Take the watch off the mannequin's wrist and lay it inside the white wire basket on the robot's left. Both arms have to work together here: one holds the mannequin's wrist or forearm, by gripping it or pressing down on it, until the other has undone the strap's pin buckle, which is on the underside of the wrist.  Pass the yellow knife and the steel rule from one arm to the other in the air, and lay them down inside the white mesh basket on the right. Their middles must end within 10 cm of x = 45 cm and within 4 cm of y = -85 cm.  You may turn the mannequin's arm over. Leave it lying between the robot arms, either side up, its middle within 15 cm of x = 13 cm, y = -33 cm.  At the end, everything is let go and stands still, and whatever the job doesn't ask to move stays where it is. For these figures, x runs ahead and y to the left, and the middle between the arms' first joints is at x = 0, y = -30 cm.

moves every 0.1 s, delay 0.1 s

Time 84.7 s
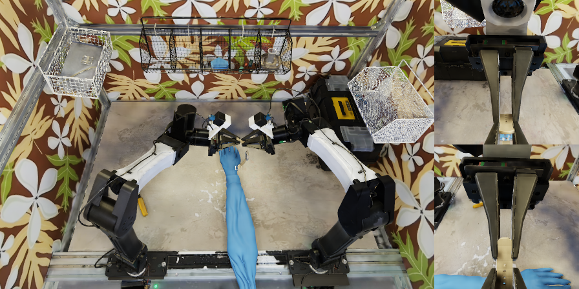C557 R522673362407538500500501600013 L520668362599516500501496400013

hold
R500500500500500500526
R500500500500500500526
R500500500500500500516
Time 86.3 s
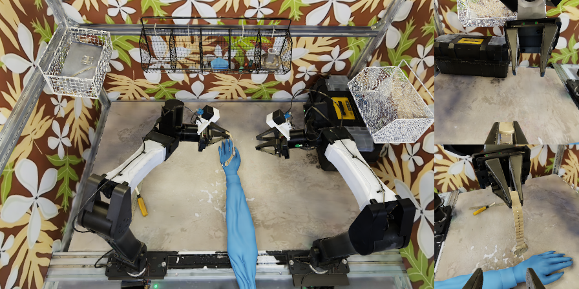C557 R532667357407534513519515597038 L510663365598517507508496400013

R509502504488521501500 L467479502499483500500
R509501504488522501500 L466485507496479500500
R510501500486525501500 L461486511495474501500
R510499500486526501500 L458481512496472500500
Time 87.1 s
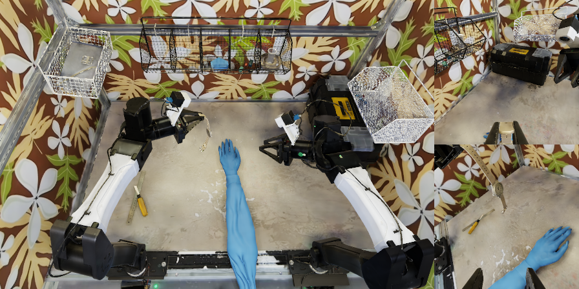C557 R536666353416538538552541575038 L489645370587515548548501412013

R511503502486528502500 L454481515496470500500
R512504501485529501500 L453475514498470499500
R513505501485529501500 L452470513500470499500
R513506500484529501500 L452469512500470499500
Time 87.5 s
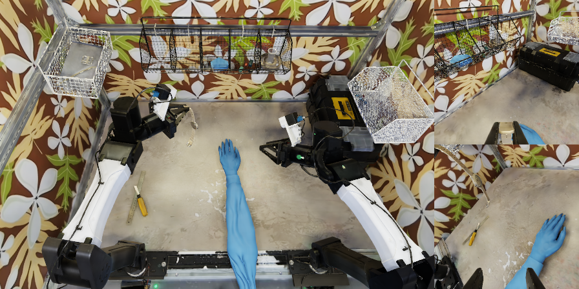C557 R536664351424542550565551556038 L477640375571517569570499428013

R513506502489523501500 L464478508500477499500
R514504502490523501500 L463479508500477499500
R514500502490524501500 L460479508499476499500
R512499501493520500500 L464480506500479499500
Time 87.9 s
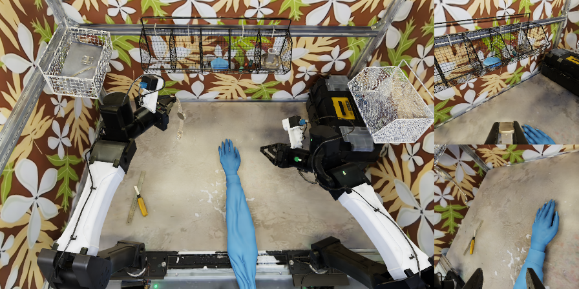C557 R537666350434549557573559535038 L468633378555517582583499445013

R511496503497515500500 L462475506501478499500
R511494505501511500500 L459477507501477499500
R509493504502508500500 L464481506500480499500
R507492504503506500500 L461479508501478499500
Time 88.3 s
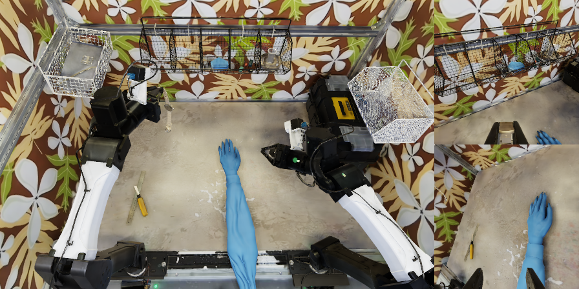C557 R538667349440553559576561522038 L459625380538516591592500461013

R506491503504504500500 L459482511499477499500
R504491503504503500500 L463486511499479499500
R502493502503502500500 L460484510499478499500
R501496502 L458482509500477499500
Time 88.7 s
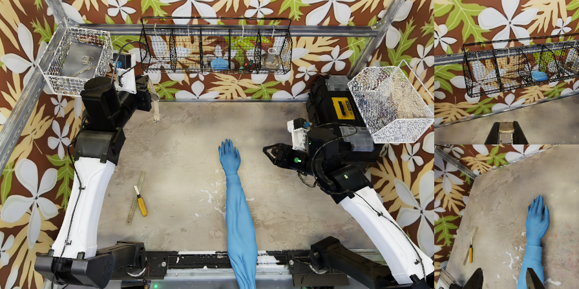C557 R539666350442553562577561520038 L450617383521514597598501478013

R500499502 L461483509500479499500
L459481508500478499500
L460483507500479499500
L461483507500480499500
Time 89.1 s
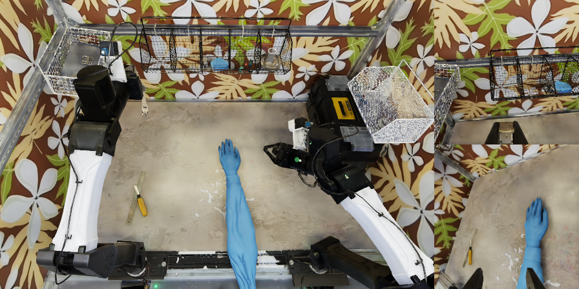C557 R540665350443552563577560520038 L440610386504513599600501496013

L469491504499484499500
L473494503499486499500
L476496503499487499500
L476494503499488499500
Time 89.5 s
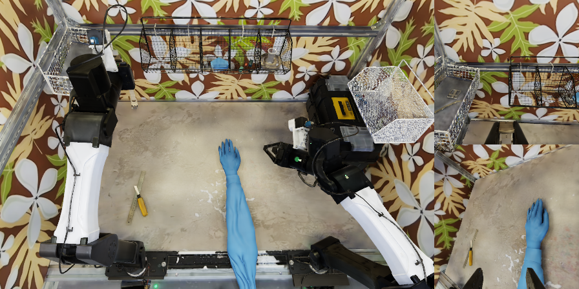C557 R539665350443551564577560521038 L433606388491512599600501509013

L478494503500489499500
L480495502500490499500
L482497501500491499500
L482497501500491499500
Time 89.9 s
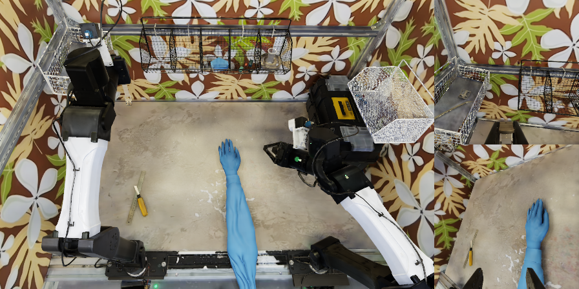C557 R539665350443551564577560521038 L429603389483512598599501517013

L482497501500492499500
L483496502500492499500
L486498501500493499500
L489500501500495499500
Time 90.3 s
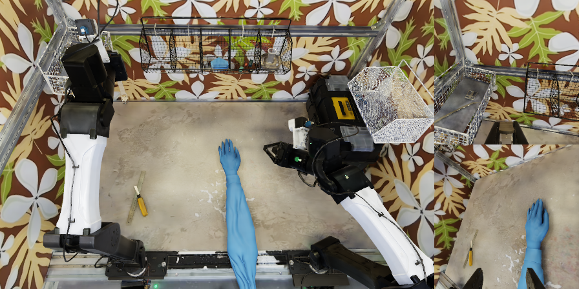C557 R539665350443551564577560521038 L427601390478512597598501522013

L490502500499496499500
L491502500499496499500
L491501500500496499500
L492502500500496499500
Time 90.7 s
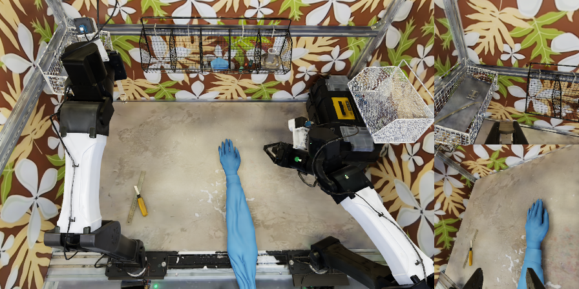C557 R539665350443551564577560521038 L426601390477512597597501523013

L493502500
L495502501
L498502501
L499502501
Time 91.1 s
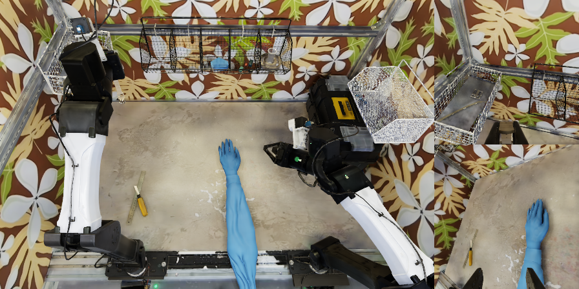C557 R539665350443551564577560521038 L424601389474512596597500526013

L500502502
L501502502
L501502502
L501501501
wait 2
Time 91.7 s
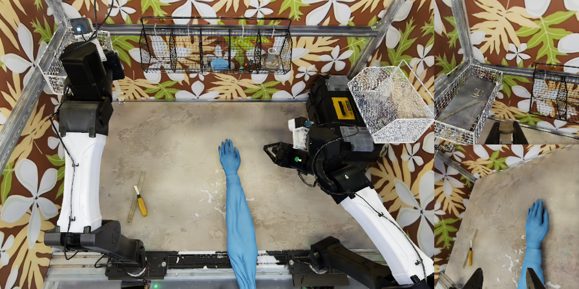C557 R539665350443551564577560521038 L424601390474512596596500526013

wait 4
L491485506508500503500
L482469512516499505500
L475455517523498507500
L475445518527499509500
L473444519527500510500
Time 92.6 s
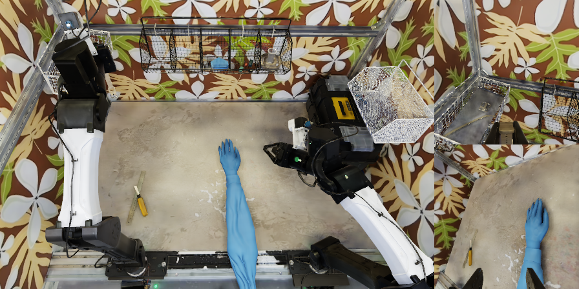C557 R539665350443552564577560521038 L416596394469500595595499531013

L469444517527500510500
L467450513524500509500
L468457509521500509500
L482465502515502507500
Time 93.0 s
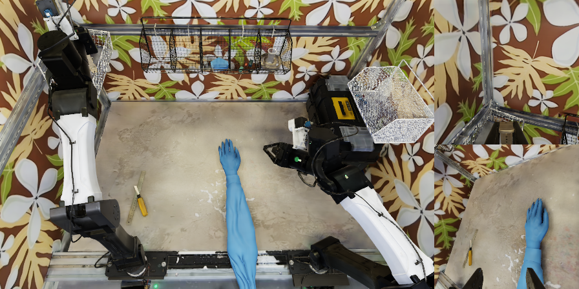C557 R539665350443552564577560521038 L403586402465480591593499535013

L481471502513502507500
L478475504511502506500
L482479503509502505500
L477485507508501505500
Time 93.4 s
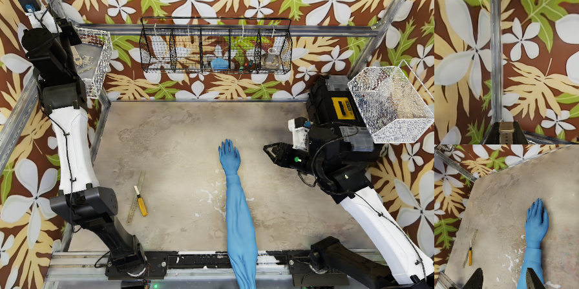C557 R539665350443552564577560521038 L393581405464468588593499537013

L476489509507502504500
L481488506506502504500
L482499505501501501500
L487508505496501499500
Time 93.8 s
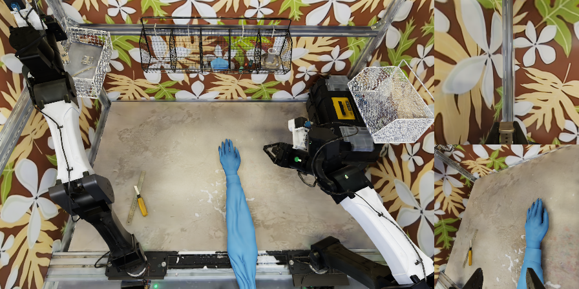C557 R539665350443552564577560521038 L383581408463464586592499540013

L492516504491501497500
L493526504486501495500
L496535505482501493500
L498539504480501492500
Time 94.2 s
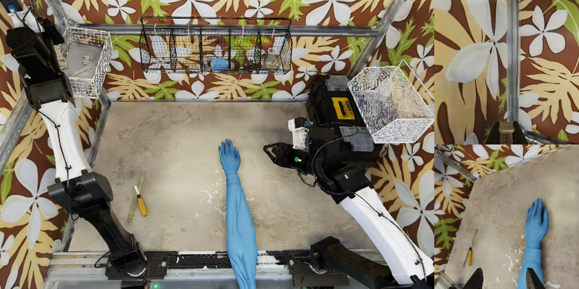C557 R539665350443552564577560521038 L379587410461472588591500541013

L498541503480500491500
L499540502481500491500
L499534502484500493500
L499530502487500494500
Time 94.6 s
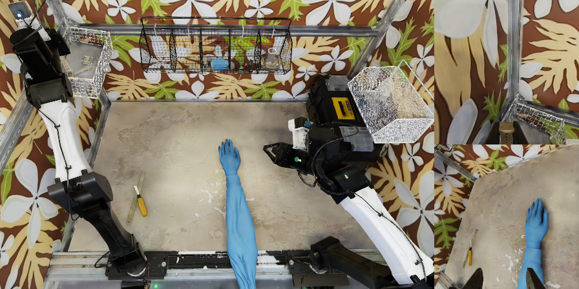C557 R539665350443552564577560521038 L378600412459493591591500541013

L498526504489500495500
L497527507490500495500
L496529509491499496500
L496530509491499496500
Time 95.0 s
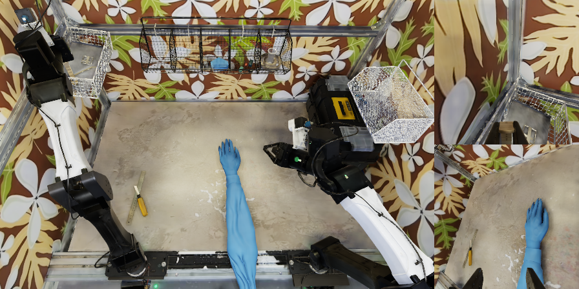C557 R539665350443552564577560521038 L377608414459504591591500541013

L496529509491499496500
L497531510491499495500
L497534511490499495500
L497530509491499496500
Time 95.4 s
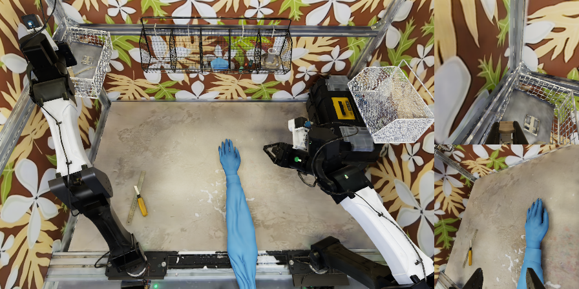C557 R539665350443552564577560521038 L375615416458511590591500542013

L498520505493499497500
L500514505495500497500
L502510505496501498500
L503509505496501498500
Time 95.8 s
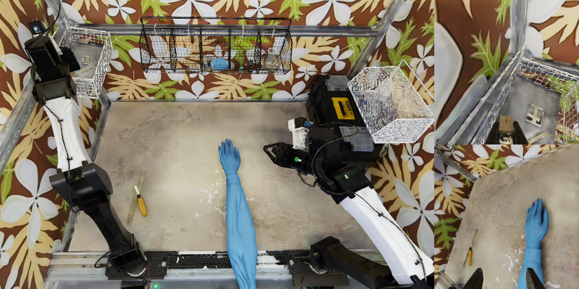C557 R539665350443552564577560521038 L374624419458520588590500543013

L503509504496501498500
L505508505496503498500
L507508506496504498500
L509507507497505498500
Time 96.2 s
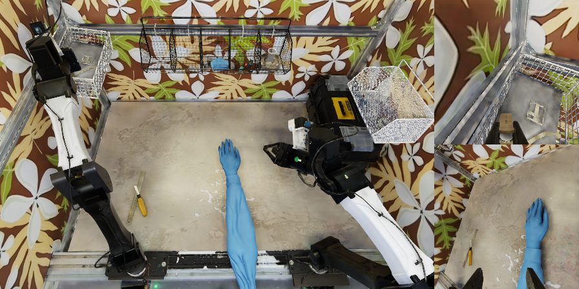C557 R539665350443552564577560521038 L373627420458523588590500543013

L510507507497506498500
L510506506497506499500
L510503505498505499500
L509502503498504499500
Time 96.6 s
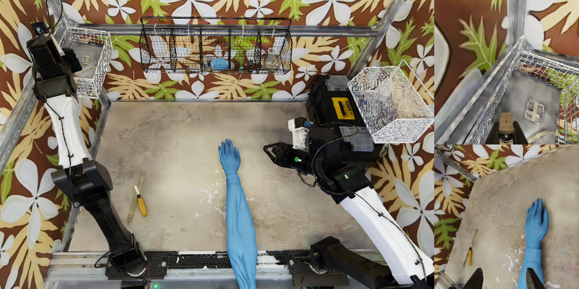C557 R539665350443552564577560521038 L374628421460525588591500541013

L508501502499503499500
L508500502499503500527
L508500502499503500527
L507500502499503500517
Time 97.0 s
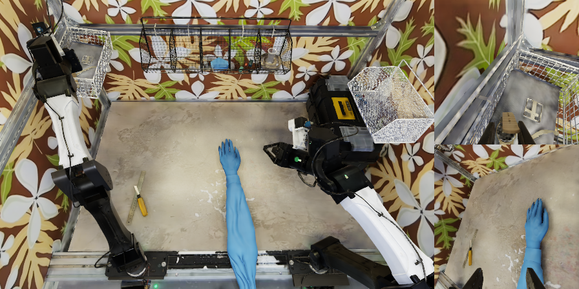C557 R539665350443552564577560521038 L374629421461526588591499541030

L505500502
L502501501
hold
hold
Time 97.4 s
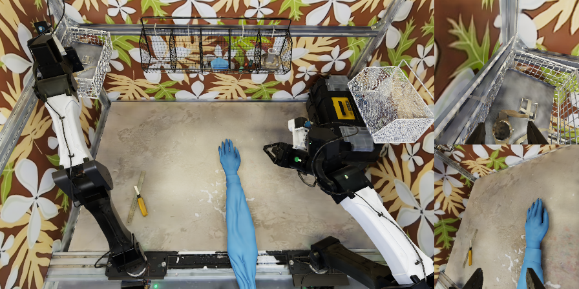C557 R539665350443552564577560521038 L376628422463526589592499538039

hold
hold
hold
L503493493501498500500
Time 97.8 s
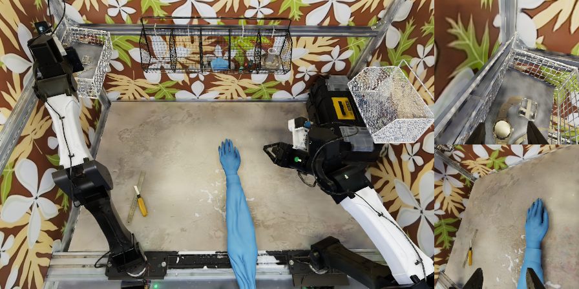C557 R539665350443552564577560521038 L376628422463526589592500538039

L507484486503497501500
L511478477503496501500
L514467468505495502500
L518457457505496501500
L521457450504498500500
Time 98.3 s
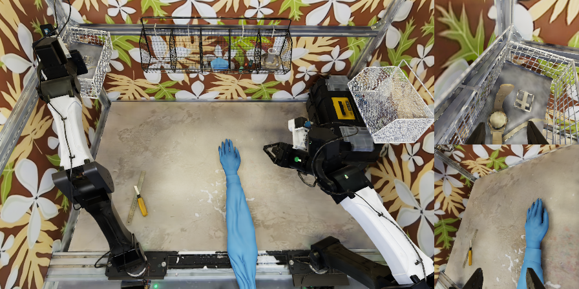C557 R539665350443552564577560521038 L379629419463529588592501538039

L519463453502499500500
L520473453499500498500
L522481455497501497500
L521489459495501497500
